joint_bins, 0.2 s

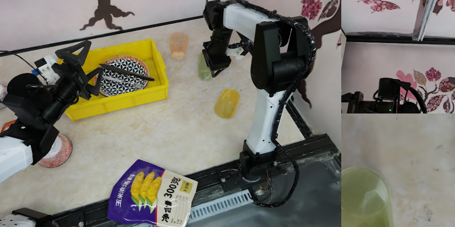R joints -2 111 88 -65 -1 90, 371 -318 80, 3 1 -100, -100 4 -3, 45. L joints -31 73 37 37 12 -92, 336 63 279, 73 -68 2, 0 3 100, 91. Camera -112 -12 711, 48 -15 -87, -29 -96 0

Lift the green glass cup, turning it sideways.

128 128 128 128 128 128 3 127 128 128 127 126 128 253
